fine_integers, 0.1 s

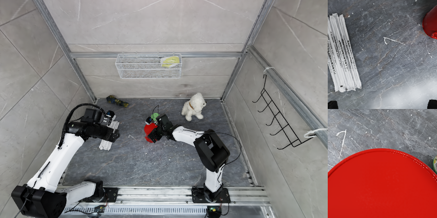R 354 22 87, 39 57 -72, 83 -56 1, 93. L 272 249 209, 43 -16 -89, -34 -94 0, 94. Camera -121 -57 886, 65 1 -76, 0 -100 -1
35427,2197,8728,-23166,-12431,-9416,9298,27210,24902,20912,29287,-5104,7078,9354

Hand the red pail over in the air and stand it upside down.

34956,2407,9013,-23153,-12357,-9648,6524,27201,24893,20921,29284,-5096,7075,9380
